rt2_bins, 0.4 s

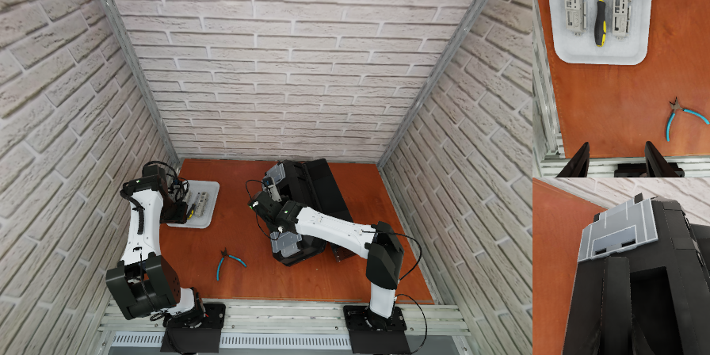R 357 24 203, 83 -10 -56, 13 -92 36, 22. L 264 384 201, 17 0 -99, -1 -100 0, 48. Camera -104 79 884, 64 -1 -77, 1 -100 2

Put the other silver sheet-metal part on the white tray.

0 126 138 123 118 126 129 255 128 128 128 128 128 128 121
